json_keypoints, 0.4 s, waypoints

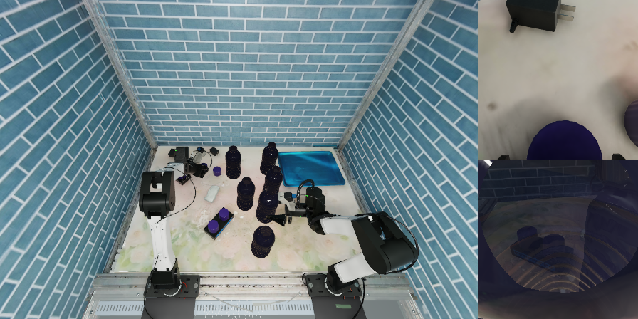R 256 -72 131, 14 98 -17, 99 -14 0, 74. L 548 256 28, 58 -38 -72, -52 -86 3, 68. Camera -115 70 882, 65 -2 -76, -1 -100 2
{"right": {"points": [239.8, -189.5, 150.7, 209.8, -65.7, 131.1, 302.9, -78.9, 130.7]}, "left": {"points": [478.9, 301.6, 115.3, 525.6, 218.8, 29.8, 571.0, 294.1, 27.0]}}

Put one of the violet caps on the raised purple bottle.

{"right": {"points": [239.8, -189.5, 150.7, 229.9, -68.5, 130.9, 283.1, -76.1, 130.6]}, "left": {"points": [480.6, 296.6, 112.2, 530.3, 215.8, 26.4, 574.7, 292.3, 25.7]}}
